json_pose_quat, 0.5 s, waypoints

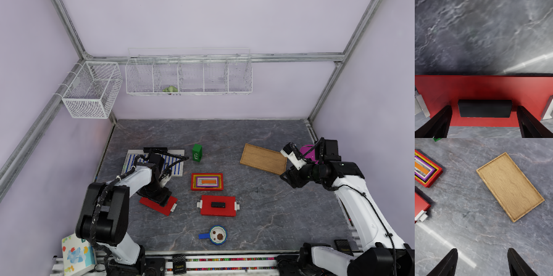R 287 -264 186, 47 32 -82, 57 -82 1, 57. L 259 263 24, 2 2 -100, -44 -90 -3, 78. Camera -118 63 894, 64 -2 -77, -2 -100 1
{"right": {"position": [0.287, -0.264, 0.186], "rotation": [0.088, -0.909, -0.287, -0.289], "gripper": 0.057}, "left": {"position": [0.259, 0.263, 0.024], "rotation": [0.011, -0.975, 0.223, -0.009], "gripper": 0.078}}

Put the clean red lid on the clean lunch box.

{"right": {"position": [0.287, -0.264, 0.185], "rotation": [0.087, -0.911, -0.282, -0.288]}, "left": {"position": [0.260, 0.263, 0.024], "gripper": 0.063}}
